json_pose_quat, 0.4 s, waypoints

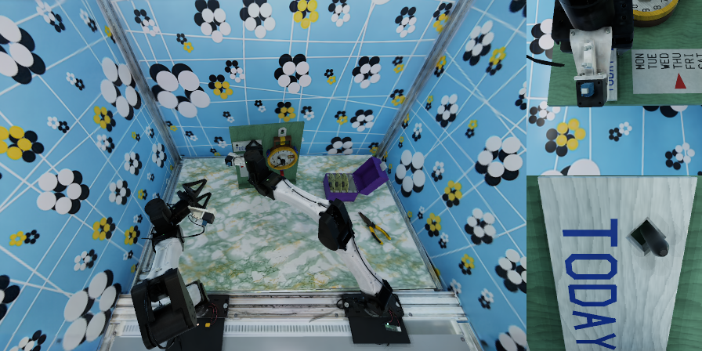R 532 114 278, 99 8 -10, 10 1 99, 53. L 333 287 262, 78 -62 0, 1 1 -100, 79. Camera -129 66 893, 64 1 -77, 0 -100 -2
{"right": {"position": [0.532, 0.114, 0.278], "rotation": [0.455, 0.505, 0.544, 0.492], "gripper": 0.053}, "left": {"position": [0.333, 0.287, 0.262], "rotation": [0.310, -0.304, 0.638, -0.636], "gripper": 0.079}}

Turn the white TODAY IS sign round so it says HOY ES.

{"right": {"position": [0.533, 0.115, 0.281], "rotation": [0.453, 0.506, 0.543, 0.495], "gripper": 0.000}, "left": {"position": [0.333, 0.288, 0.263], "rotation": [0.313, -0.305, 0.637, -0.635], "gripper": 0.080}}
